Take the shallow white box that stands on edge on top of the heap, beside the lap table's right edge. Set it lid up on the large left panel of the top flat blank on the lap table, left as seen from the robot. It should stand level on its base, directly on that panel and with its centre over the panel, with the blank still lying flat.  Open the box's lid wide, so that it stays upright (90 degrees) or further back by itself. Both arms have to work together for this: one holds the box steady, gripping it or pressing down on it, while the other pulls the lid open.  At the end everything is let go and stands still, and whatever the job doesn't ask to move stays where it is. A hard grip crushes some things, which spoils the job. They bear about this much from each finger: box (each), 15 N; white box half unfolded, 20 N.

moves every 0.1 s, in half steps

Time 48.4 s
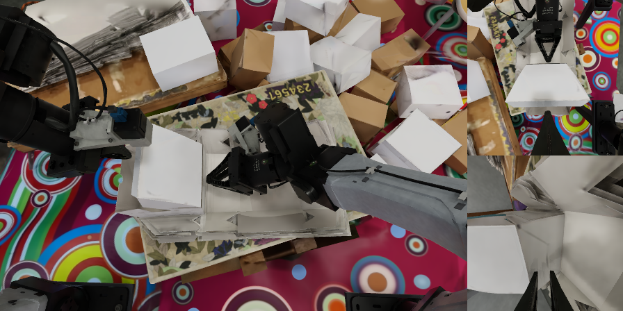C570 R489636288416554496554584496019 L459605290545589500500500400000

R495466515509500508500 L475528502495498515500
R494468511507500507500 L484522501496498512500
R492472509507500505500 L490514500499498508500
R492472509507500505500 L494506501
R494478509505500505500
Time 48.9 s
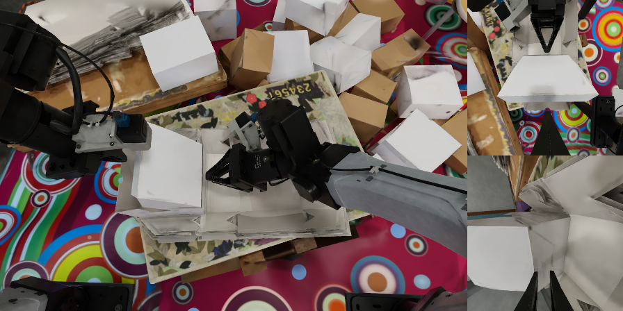C570 R489634289414552497552585498019 L456609290539592499501498400000

R497486506
R500496502
hold
hold
R498502500 L500506500
R496504499 L500514500
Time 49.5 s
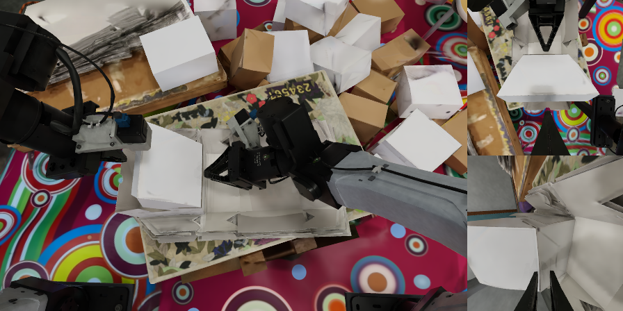C570 R489632290414551498551586499019 L456609290539592499501498400000

R496506499 L498520500
R494508499 L498520500
R496512497 L512514500
R496514497 L528508501
R496516497 L539492498502500502500
